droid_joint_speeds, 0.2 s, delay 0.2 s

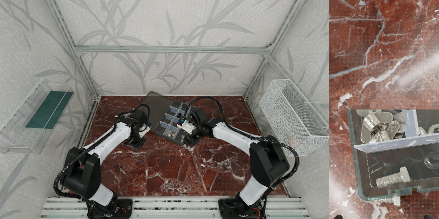R joints 30 99 68 -35 -11 -22, 331 -77 89, 25 36 -90, 81 -58 0, 71. L joints -23 89 66 -59 -5 15, 283 203 109, 17 3 -99, -59 -79 -12, 38. Camera -117 51 886, 63 0 -77, 0 -100 0

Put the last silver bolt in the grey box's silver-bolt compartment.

[0.00, 0.02, 0.01, -0.02, -0.01, 0.02, 0.22, 0.00, 0.00, 0.00, 0.00, 0.00, 0.00, 0.58]
